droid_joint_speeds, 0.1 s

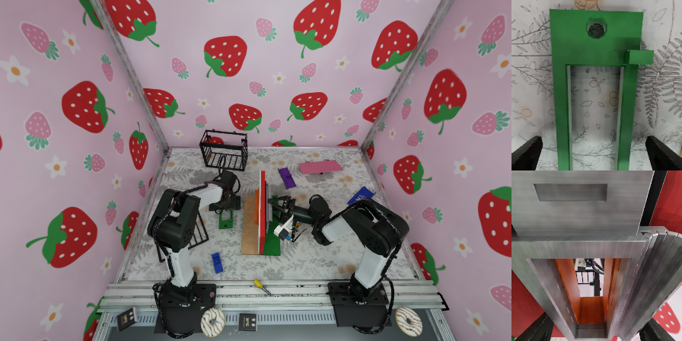R joints 33 105 26 78 -40 -90, 280 1 158, 30 95 0, 0 0 100, 72. L joints -20 107 62 -30 -7 -22, 357 195 18, 27 2 -96, 6 -100 -1, 91. Camera -117 65 878, 62 -1 -78, -1 -100 0

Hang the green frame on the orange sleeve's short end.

[0.00, 0.00, 0.00, 0.00, 0.00, 0.00, 0.66, 0.00, -0.01, -0.03, 0.01, 0.00, 0.01, 0.00]
